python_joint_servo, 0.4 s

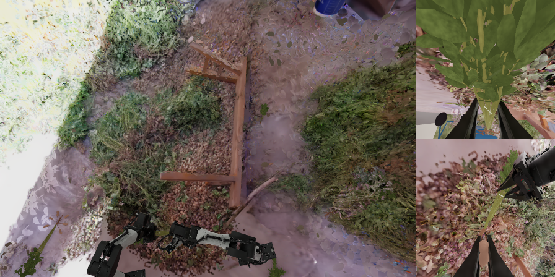R joints 65 110 71 -25 -6 -59, 170 51 179, 9 44 -89, 80 50 33, 11. L joints -26 104 37 -15 24 -109, 208 184 80, -7 -42 -91, 99 -14 -1, 31. Camera 70 -101 1520, 44 -8 -89, -18 -98 0
right.servo_j([1.137, 1.914, 1.241, -0.441, -0.098, -1.023])
right.gripper.move(0.011)
left.servo_j([-0.447, 1.821, 0.647, -0.270, 0.414, -1.909])
left.gripper.move(0.031)

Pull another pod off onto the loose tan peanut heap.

right.servo_j([1.005, 1.710, 0.987, -0.139, -0.080, -0.785])
right.gripper.move(0.008)
left.servo_j([-0.450, 1.821, 0.641, -0.275, 0.411, -1.907])
left.gripper.move(0.000)
